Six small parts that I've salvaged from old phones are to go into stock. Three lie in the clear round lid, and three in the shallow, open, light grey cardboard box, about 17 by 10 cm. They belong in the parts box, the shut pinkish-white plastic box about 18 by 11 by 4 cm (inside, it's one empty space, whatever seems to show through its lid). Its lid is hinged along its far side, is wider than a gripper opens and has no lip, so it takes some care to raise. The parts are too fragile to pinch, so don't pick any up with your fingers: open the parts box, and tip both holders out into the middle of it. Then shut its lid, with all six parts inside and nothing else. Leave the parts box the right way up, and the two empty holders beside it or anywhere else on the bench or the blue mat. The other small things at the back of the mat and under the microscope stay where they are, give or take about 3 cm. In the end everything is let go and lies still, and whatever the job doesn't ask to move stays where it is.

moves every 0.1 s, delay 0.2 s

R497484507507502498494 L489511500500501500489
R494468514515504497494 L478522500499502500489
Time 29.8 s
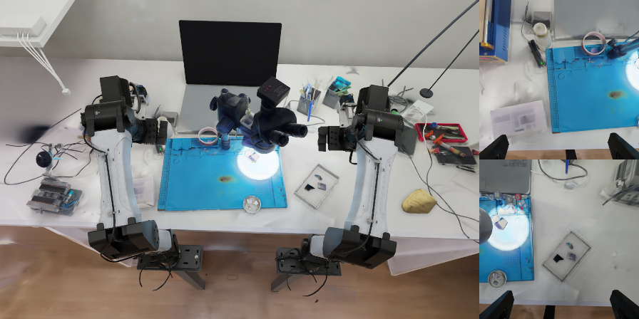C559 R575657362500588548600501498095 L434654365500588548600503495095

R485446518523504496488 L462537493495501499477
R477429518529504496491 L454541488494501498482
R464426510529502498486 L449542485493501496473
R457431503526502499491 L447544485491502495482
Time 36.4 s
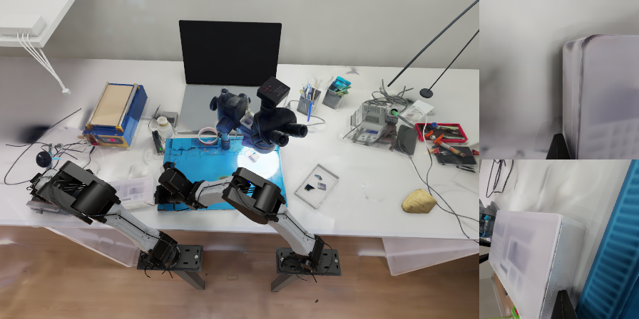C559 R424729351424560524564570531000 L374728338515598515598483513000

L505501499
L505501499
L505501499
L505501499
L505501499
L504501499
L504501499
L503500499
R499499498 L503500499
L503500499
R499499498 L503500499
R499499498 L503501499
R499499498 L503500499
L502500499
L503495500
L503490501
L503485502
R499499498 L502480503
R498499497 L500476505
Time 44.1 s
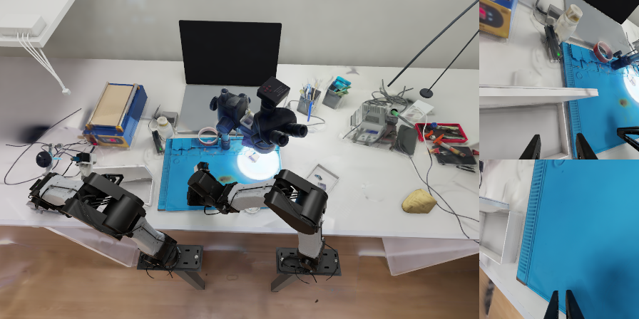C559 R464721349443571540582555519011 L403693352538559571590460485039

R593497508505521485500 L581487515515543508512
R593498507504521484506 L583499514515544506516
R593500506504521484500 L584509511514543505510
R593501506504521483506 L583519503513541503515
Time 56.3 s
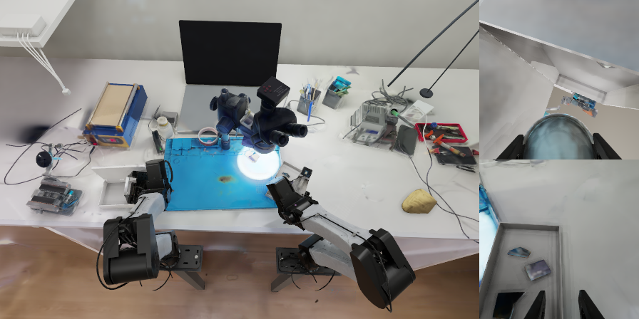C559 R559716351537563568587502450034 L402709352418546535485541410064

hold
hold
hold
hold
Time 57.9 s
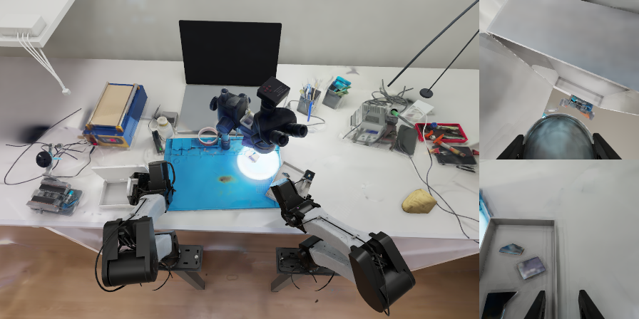C559 R561723349534566567586508449034 L407711351423551537488546412064

R490510509504497506500 L571501519515505450490
R492510506503497503500 L573501530511503444490
R494509505502498502500 L574502535508502442490
R495503506503498502500 L571503539504502440490
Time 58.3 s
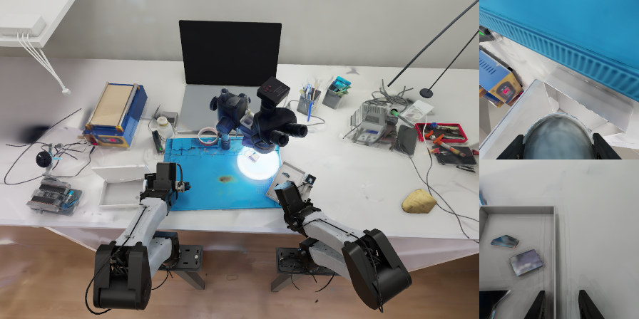C559 R560728349529568568586513451034 L425711355452571552505561421064

R494499506503498502500 L570500541504503439490
R495499503502498502500 L567494540505503439490
R496500502 L567485542508504439490
R496500502 L565481539510505439490
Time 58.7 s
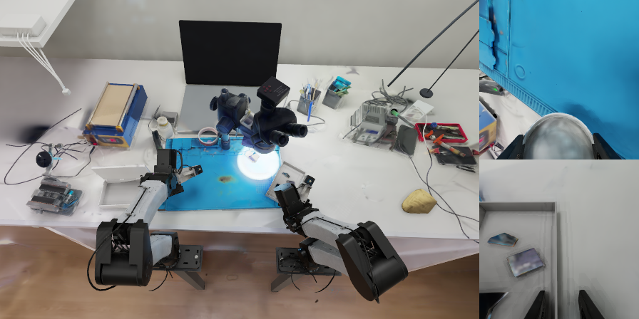C559 R559729350528567569586514451034 L441716364495586550538548421064

R496500502 L563479536511505440490
R496500502 L555480524510505445490
R497500501 L549485512509506449490
L536495502507506462490
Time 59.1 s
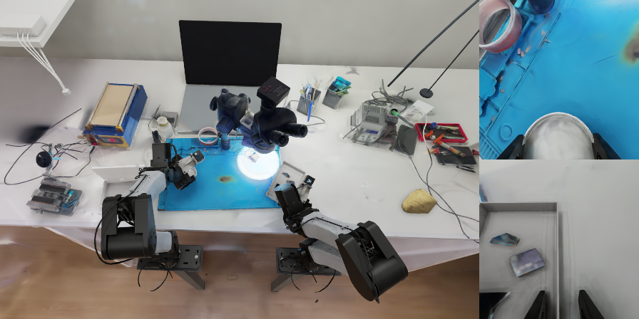C559 R559729351527566570586515452034 L457717373539575554559524423064

L526501502507506473490
L516504505507505484490
L509507506507504490490
L506506505506503493490
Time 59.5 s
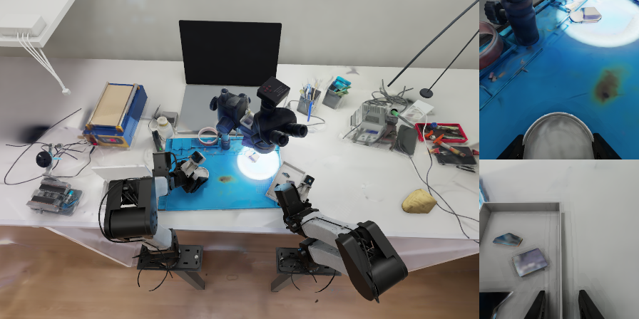C559 R558729351527566570586516452034 L465724371560561552563504422064

L504504504505503495490
L503500503504502496490
L502500501502502497490
L502500499
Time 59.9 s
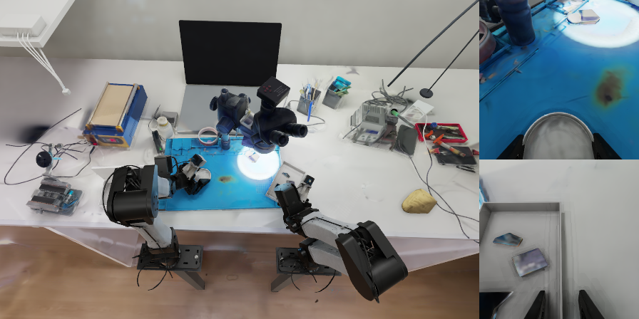C559 R558729351527566570586516452034 L466726372563557553562505422064

L502500499
L502500498
L502500498
L501500498
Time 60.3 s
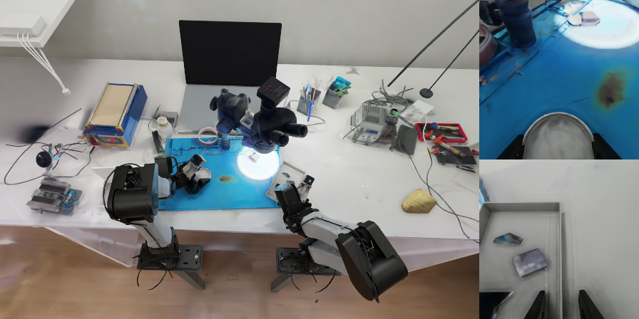C559 R558729351527566570586516452034 L466726372563556554562505422064

L502500498
L502500498
L501500498
L501500498
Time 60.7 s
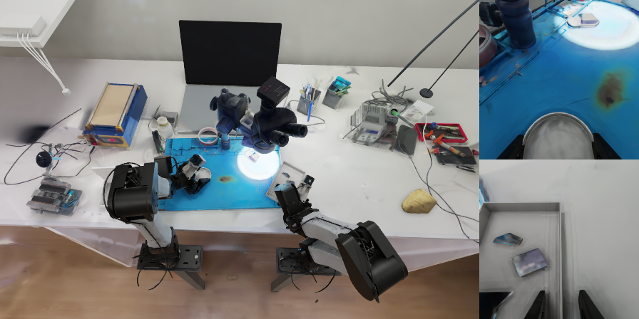C559 R558729351527566570586516452034 L466726372564555554562505422064

L501500498
hold
hold
hold
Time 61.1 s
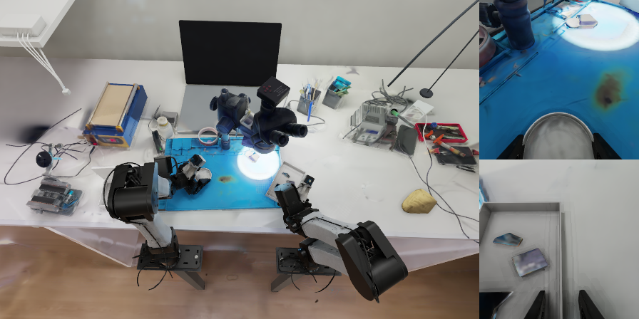C559 R558729351527566570586516452034 L466726372565554553561504421064

hold
R501500500500500500466 L500500499500500500527
R501500500500500500466 L500500500500500500527
R501500500499500500486 L499501501500499501519
L497501503
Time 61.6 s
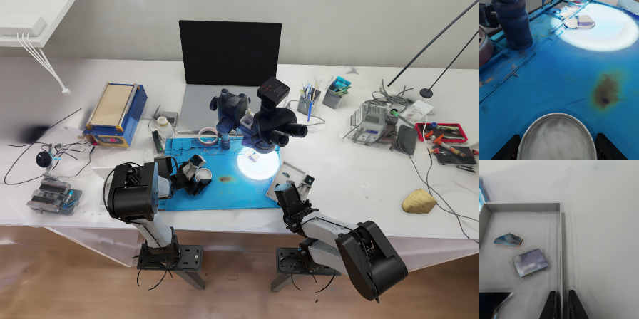C559 R558729351526566570586516452002 L467726371567554552560503420089

L497501503
L497501503
R502503496497500498499 L497496500498498502500
R504506492495500497499 L498490496495498502500
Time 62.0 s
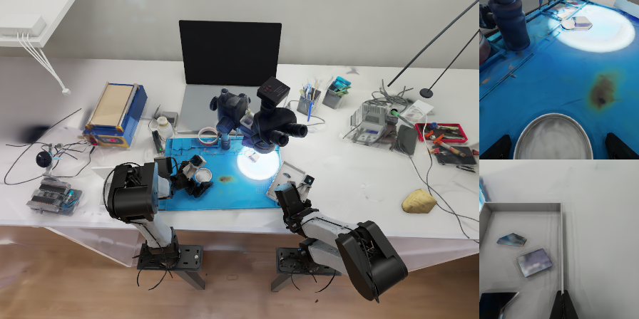C559 R558729351526566570587516452002 L467726371567554552560502420089

R504498492495500498499 L495482495494497503500
R504490492495501498499 L494475497495497503500
R499480493495501500499 L479470498495491507495
R494472497496501502499 L465470496494485512495
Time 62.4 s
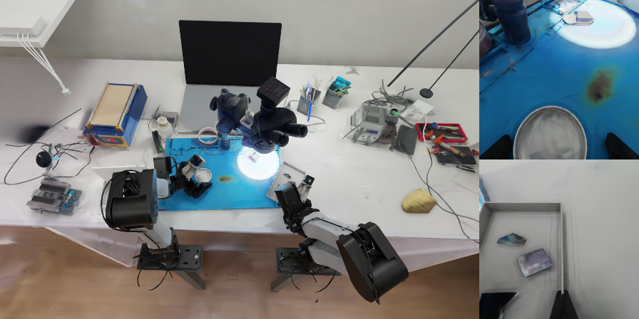C559 R559728349527568569587514452002 L465723369562559551563501422089

R471471499493496503499 L446464491494478517488
R451476496489490504499 L435459488494474521491
R431480491485486505499 L429454484494472523487
R425482486483486506499 L428452480493471524491
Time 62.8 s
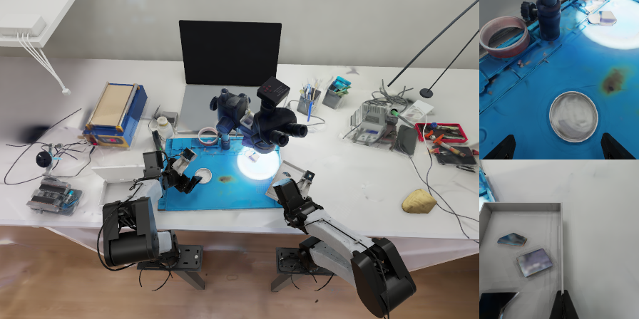C559 R552719350522572566590512457002 L451711368541568561577510437077

R423482483482488508499 L430452474492471525487
R422480483482490511499 L431451470491470525491
R422481484481492511499 L432449467492470525488
R421483483479492510499 L431446466493470525492
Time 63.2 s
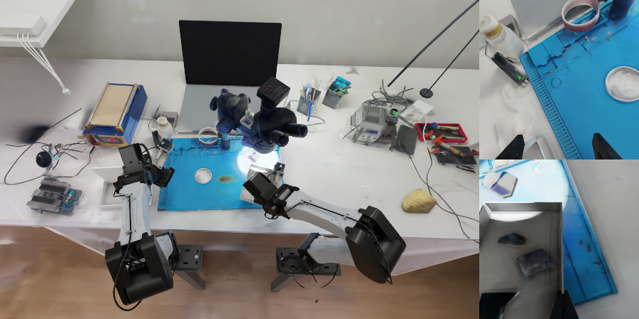C559 R526714347506584554596510474002 L429695363502576565588530463061

R419483483479493510499 L432444464494470525489
R418483483479493511499 L434441464494470525493
R420483485481493511499 L439441466495472524500
R423483487482494511499 L443442468496473522500
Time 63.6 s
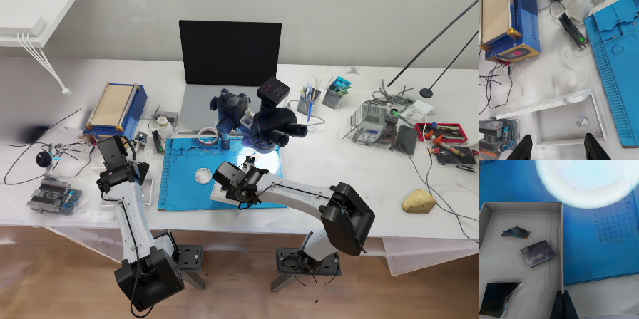C559 R500709345493593536597515482002 L409679353463576554586550488047

R437486490486495510499 L454453475497479518500
R449489491489496508499 L464460480498483514500
R471494492492498505499 L479472488500490510500
R484496493495500503499 L488479495501495506500
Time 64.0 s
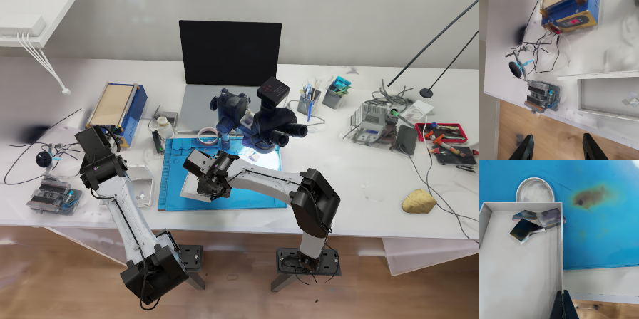C559 R478705344481596522596522486002 L394666345439569539576564505047

R493498495497501502499 L494485499502498504500
R494497496 L496485501503499504500
R493497498 L497485503504500504500
R493497499 L497484503505500503500
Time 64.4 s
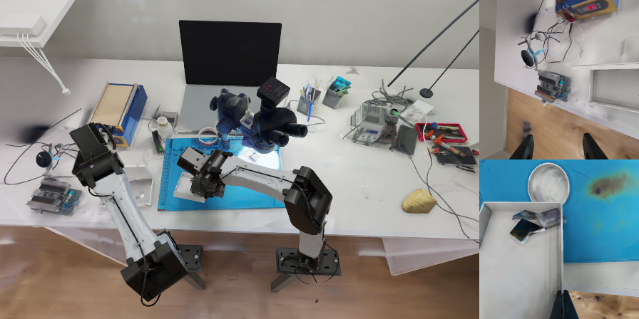C559 R476705343480596518596523486002 L392664343436569534574567506047

R493497499 L498486504505501503500
R494497500 L498489503504501502500
R497499500 L499494503503501502500
L500496502
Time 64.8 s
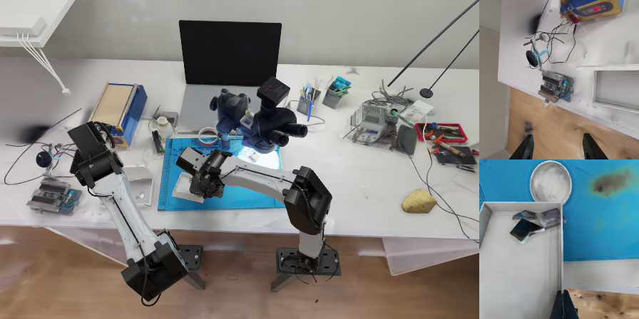C559 R474704342479596518596524485002 L391662343434567535573568508047

L500496502
L501498502
hold
hold
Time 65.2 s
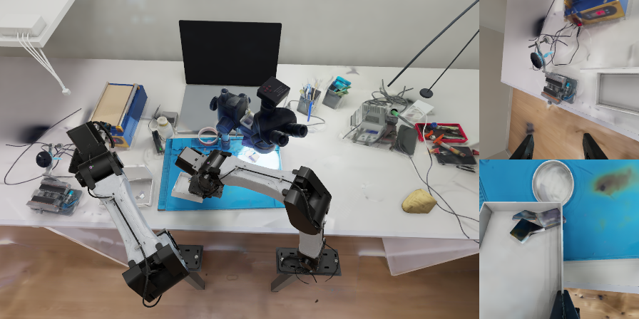C559 R474704342478596518596524485002 L391660344433565536572569509047

hold
R481498496494497504499
R462495491488494509499
R441492491485492514499
R433490490484491517499
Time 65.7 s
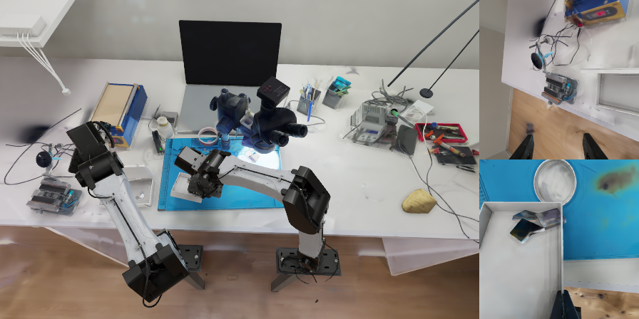C559 R469704342475596514595527485002 L391660344433565536572569509047

R433489491485490518499
R435489491486490518499
R437489492487490519499
R437489493488490520499
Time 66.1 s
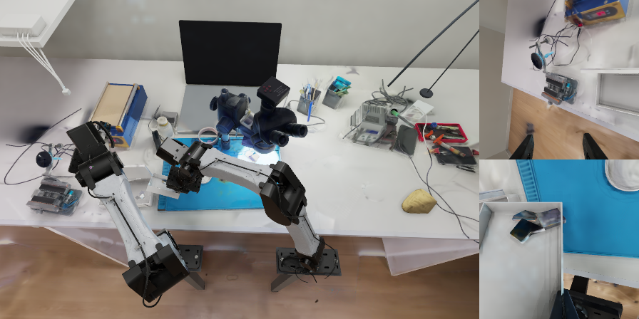C559 R448703343459591499590541487002 L391660344433565536572569509047

R439496494487490519499
R441503496487490518499
R453508497484492516499
R465510498482494514499
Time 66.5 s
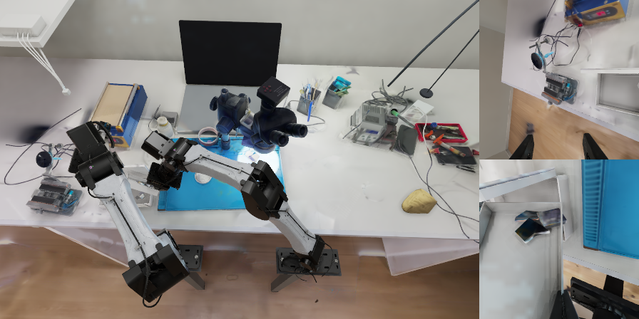C559 R429703343444582486583555489002 L391660344433565536572569509047

R478505500481496512499
R483498503481497512499
R489492507481498511499
R492490507481498511499
